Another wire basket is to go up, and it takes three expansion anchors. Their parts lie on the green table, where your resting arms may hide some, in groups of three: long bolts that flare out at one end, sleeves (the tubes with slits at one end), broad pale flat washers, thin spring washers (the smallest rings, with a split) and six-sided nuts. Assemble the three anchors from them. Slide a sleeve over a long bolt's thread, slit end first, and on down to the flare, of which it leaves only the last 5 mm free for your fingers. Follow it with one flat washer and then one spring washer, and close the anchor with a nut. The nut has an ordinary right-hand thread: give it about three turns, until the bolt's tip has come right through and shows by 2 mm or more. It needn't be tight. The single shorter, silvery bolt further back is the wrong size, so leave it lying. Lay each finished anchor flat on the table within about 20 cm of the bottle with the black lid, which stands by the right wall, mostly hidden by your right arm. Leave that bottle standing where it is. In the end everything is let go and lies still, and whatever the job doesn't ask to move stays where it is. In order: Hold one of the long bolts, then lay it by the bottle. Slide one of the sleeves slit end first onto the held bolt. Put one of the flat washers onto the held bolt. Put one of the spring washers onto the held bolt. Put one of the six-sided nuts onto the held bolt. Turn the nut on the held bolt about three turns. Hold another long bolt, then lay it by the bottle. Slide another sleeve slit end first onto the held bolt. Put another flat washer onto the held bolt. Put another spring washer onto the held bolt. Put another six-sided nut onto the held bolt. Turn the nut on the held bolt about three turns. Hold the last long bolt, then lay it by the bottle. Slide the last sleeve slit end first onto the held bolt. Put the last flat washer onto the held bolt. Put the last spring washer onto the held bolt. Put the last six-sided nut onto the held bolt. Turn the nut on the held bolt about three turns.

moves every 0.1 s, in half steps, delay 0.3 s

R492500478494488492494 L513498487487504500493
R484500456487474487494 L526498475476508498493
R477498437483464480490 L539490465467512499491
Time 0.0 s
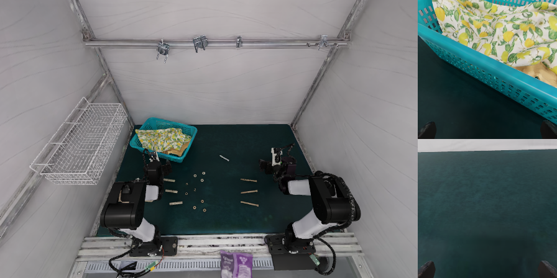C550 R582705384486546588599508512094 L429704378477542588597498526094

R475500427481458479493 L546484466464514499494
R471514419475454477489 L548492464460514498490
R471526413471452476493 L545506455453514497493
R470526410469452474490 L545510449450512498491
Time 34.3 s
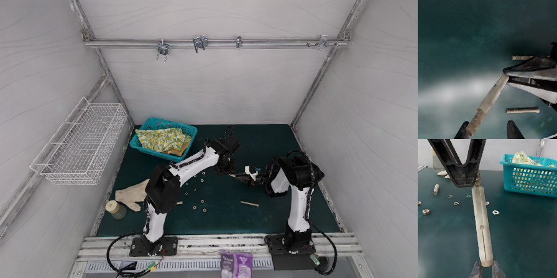C550 R534708359401509515514493599010 L524692354528595512596472493034

R495500493 L534468500504506480500
R495498493 L534468500502506481500
R495498493 L533470498502506481500
R495498493 L533470498504506483500
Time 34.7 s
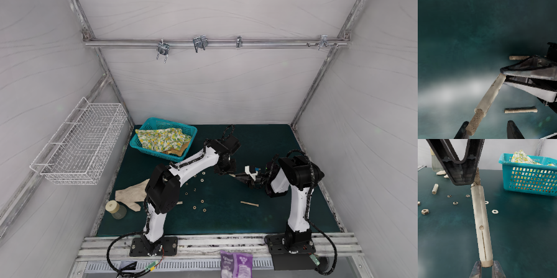C550 R534709359402509515514493599010 L524692354529595512596471493034

R495498493 L533470498504506483500
R495498493 L533470498504506483500
R494498492 L530472499503506484500
R494498492 L528472497503506484500
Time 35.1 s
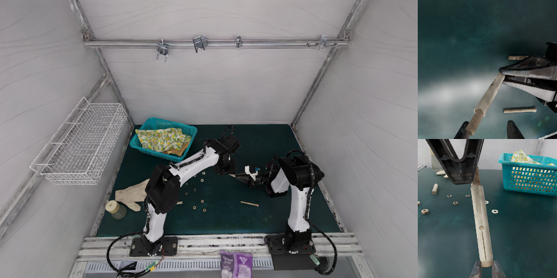C550 R534709359402509515515494599010 L525692354530595512595471493034

R494498492 L527472499504506485500
R494498492 L527474499504506485500
R494498492 L527474499504506485500
R494498492 L531470500504506485500
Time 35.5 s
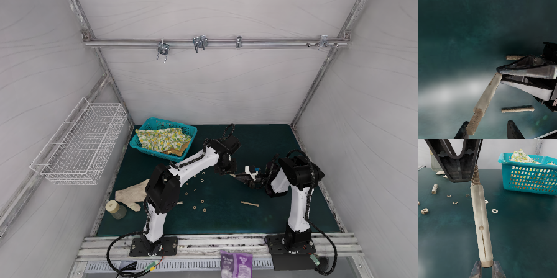C550 R534709359402509515515494599010 L525692354531594512595470492034

R494498492 L534466500503506487500
R494498492 L536466501503506487500
R494498492 L537468502503504487500
R492502491 L535472505503502490500
R493502489 L532476506502502491500
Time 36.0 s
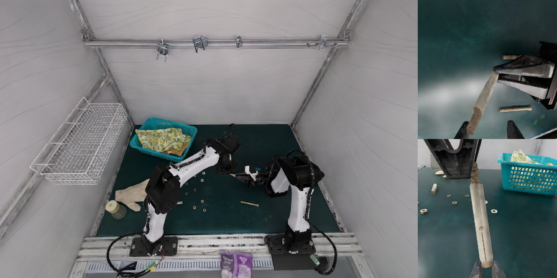C550 R534708359402509516515492599010 L527690354533594512594468491034

R493502489 L532478506502502491500
R493502489 L532478506502502491500
R493502489 L530478507504502493500
R493502489 L528482507504502493500
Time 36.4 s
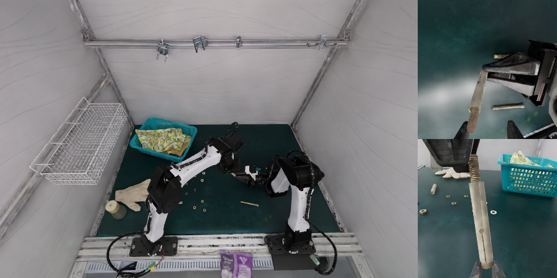C550 R534708359402509516515492599010 L530688354534593511594467491034

R493502489 L522484508504502493500
R493502489 L518486507504502493500
R493502489 L516486508504502493500
R493502489 L515486507504500493500
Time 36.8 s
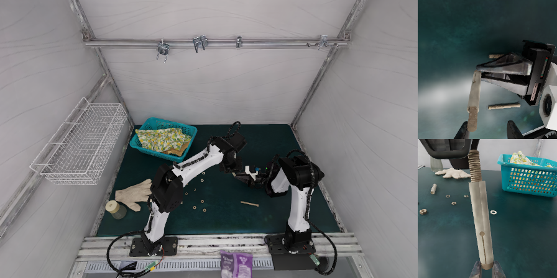C550 R534708359402509516515492599010 L532687354534593511594467491034

R493502489 L515486507504500493500
R493502489 L515488507504500493500
R495502491 L512488507504502493500
R495502491 L512490507504502495500
R495502491 L509490508504500495500
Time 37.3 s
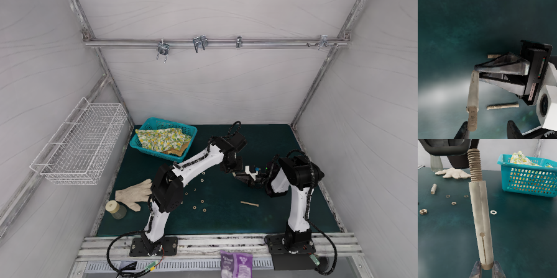C550 R534708359402509516515492599010 L532687354535593511594466491034

R495504491 L508492506
R493504489 L503494505
R493504489 L502496504
R495504491 L502496504
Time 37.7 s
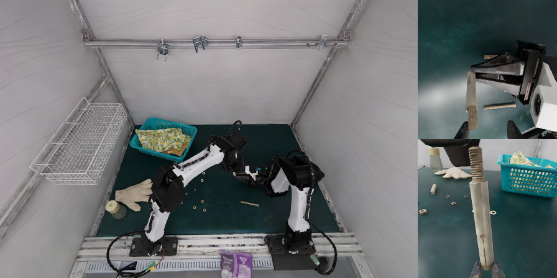C550 R534708359402509516515492598010 L533686354536593511593465490034

R493504489 L499498504
R493504489 L497498503
R493504489 L497498503
R493504489 L496500502
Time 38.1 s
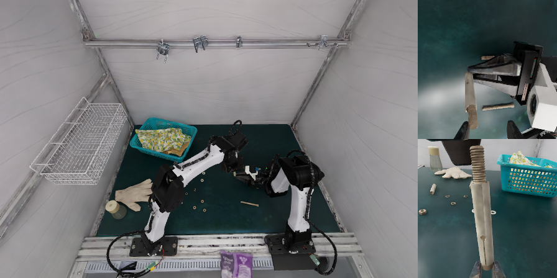C550 R534708360402509516515492598010 L534686354537592512593464490034

R493502489 L496500502
R493502489 L494500501
R495502488 L494500501
R495502488 L496500499
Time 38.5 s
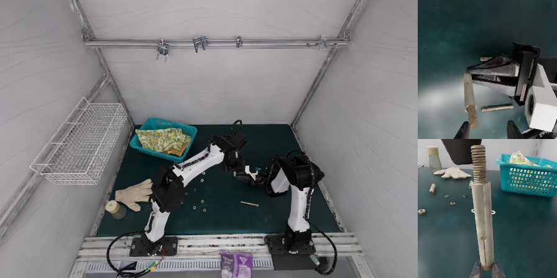C550 R534708360402509517516492598010 L535685355538592512593464490034

R495502488 L494500498
R493500489 L493500499
R493500489 L494500498
R495500491 L494502498
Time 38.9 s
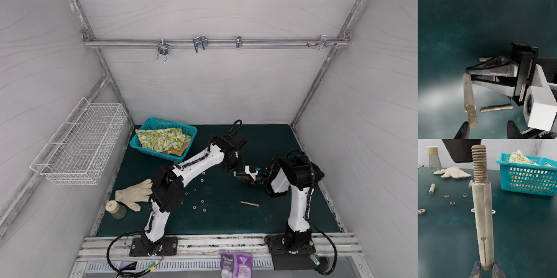C550 R534708360402509516516492598010 L535685355538592512592463490034

R498500493 L496500499
R498500493 L496500499
R498500493 L496500499
R498500493 L483506502
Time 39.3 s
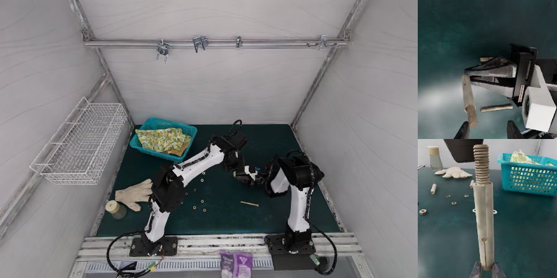C550 R533709359402509516515493599010 L534685354538592512593464490034

R499500494 L471510504
R499500494 L462514505
R503498497 L455516510
R504498501 L454518511
R505498504 L449522512496500507500
R505496507 L444532505493498512500
R506496508 L434546498490498518500
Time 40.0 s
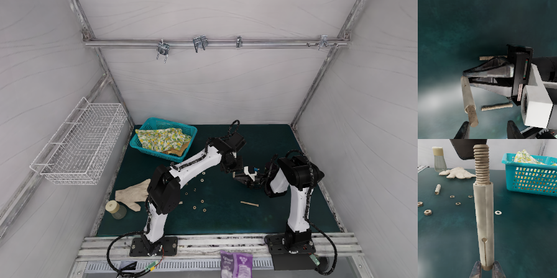C550 R532709357401509513512494599010 L533684355542589514590459487034

R506496508 L430554494487498523500
R505496507 L430554491487498523500
R503496505 L432552491485496521500
R502496504 L432552488485496521500
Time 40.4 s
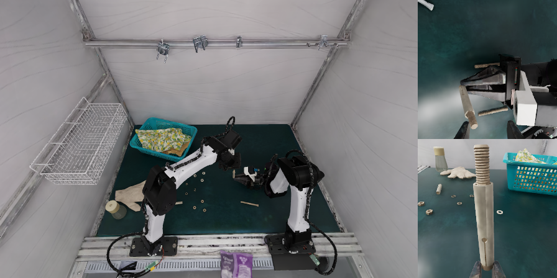C550 R532709357401509513512494599010 L532682357546587517588456485034

R502496504 L432550491485496521500
R502496504 L434550489487496523500
R502498504 L438550487487496523500
R502498504 L442550486484496523500
